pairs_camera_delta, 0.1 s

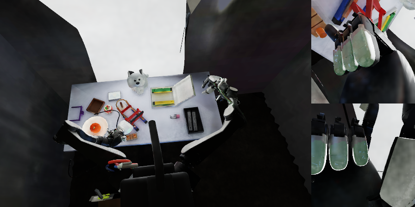R 344 -99 1276, -84 25 47, -9 80 -59, 39, tips 29 99 70, 35 38 77, 15 70 -3, 30 67 -19, 44 66 -31. L -204 228 1259, -2 54 84, 46 -75 48, 39, tips 7 -107 87, 6 -43 90, 16 -80 19, 36 -79 13, 54 -79 7. Camera 1281, -1 -48 -88

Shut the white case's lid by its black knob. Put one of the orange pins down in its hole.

R: position x=+3 y=-14 z=+73 rotation rx=+3.3 ry=-4.3 rz=-0.3 grip=+7 thumb thumb_x=+0 thumb_y=+0 thumb_z=+0 | L: position x=+0 y=+0 z=+0 grip=-2 thumb thumb_x=+0 thumb_y=+1 thumb_z=+0 index index_x=+0 index_y=-1 index_z=+0
